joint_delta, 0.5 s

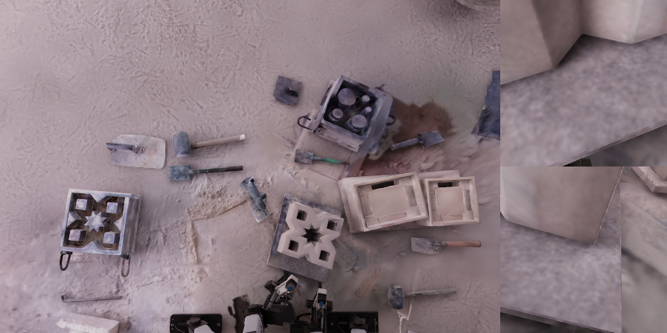R joints 93 111 25 -33 60 108, 141 -184 27, 88 -19 -43, -11 -97 21, 0. L joints -76 114 33 42 -33 -22, 182 -46 25, 68 -50 -54, -60 -80 -3, 0. Camera 463 191 1377, 12 -6 -99, 1 -100 6

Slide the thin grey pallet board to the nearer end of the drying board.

R436340486529391431500
